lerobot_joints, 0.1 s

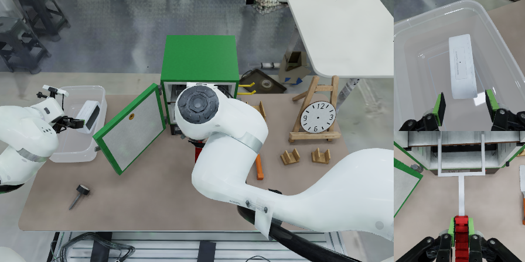R joints 31 -8 21 -120 -21 126 63, 412 3 236, 42 0 -91, -2 -100 0, 21. L joints -34 -12 40 -149 -38 175 56, 558 477 102, 61 -12 -79, -22 -98 -2, 65. Camera 1 -1 867, 56 1 -83, 1 -100 -1
{"right_j1.pos": 30.8, "right_j2.pos": -8.2, "right_j3.pos": 20.7, "right_j4.pos": -119.5, "right_j5.pos": -20.6, "right_j6.pos": 125.7, "right_j7.pos": 63.5, "right_grip.pos": 25, "left_j1.pos": -34.0, "left_j2.pos": -12.4, "left_j3.pos": 39.9, "left_j4.pos": -148.6, "left_j5.pos": -38.1, "left_j6.pos": 175.5, "left_j7.pos": 56.4, "left_grip.pos": 75}

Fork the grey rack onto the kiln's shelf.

{"right_j1.pos": 32.1, "right_j2.pos": -11.5, "right_j3.pos": 21.7, "right_j4.pos": -122.8, "right_j5.pos": -19.1, "right_j6.pos": 125.2, "right_j7.pos": 65.1, "right_grip.pos": 0, "left_j1.pos": -34.0, "left_j2.pos": -12.4, "left_j3.pos": 39.9, "left_j4.pos": -148.6, "left_j5.pos": -38.1, "left_j6.pos": 175.5, "left_j7.pos": 56.4, "left_grip.pos": 75}
